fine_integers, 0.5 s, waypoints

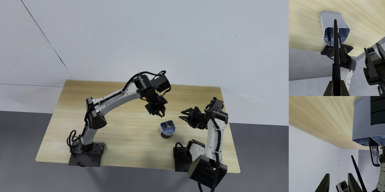R 179 -238 176, 38 69 -62, -91 41 -9, 28. L 146 -117 243, -27 -45 -85, 54 -80 25, 11. Camera -175 -37 979, 50 2 -86, 5 -100 1
17874,-23850,17577,-12828,18943,5085,2824,14593,-11727,24349,26163,7039,-5457,1110

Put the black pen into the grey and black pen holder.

17887,-23849,17573,-12834,18930,5072,2816,14534,-14047,25016,24388,10500,-9136,0
